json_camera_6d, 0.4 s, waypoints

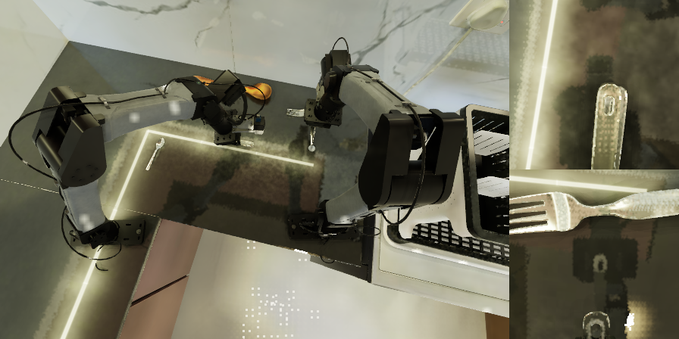R 186 -144 700, -5 17 98, 99 13 3, 13. L -55 -96 708, 33 31 89, -1 95 -32, 29. Camera 676, 1 -31 -95
{"right": {"position": [0.186, -0.144, 0.700], "rotation": [0.124, -0.977, 0.171, 0.991, 0.131, 0.028], "gripper": 0.013}, "left": {"position": [-0.055, -0.096, 0.708], "rotation": [0.944, -0.093, -0.318, -0.015, 0.947, -0.321], "gripper": 0.029}}

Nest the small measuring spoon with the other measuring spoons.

{"right": {"position": [0.135, -0.149, 0.664], "rotation": [0.043, -0.998, 0.037, 0.968, 0.051, 0.245], "gripper": 0.009}, "left": {"position": [-0.053, -0.098, 0.662], "rotation": [0.799, -0.271, -0.537, 0.066, 0.927, -0.369], "gripper": 0.029}}
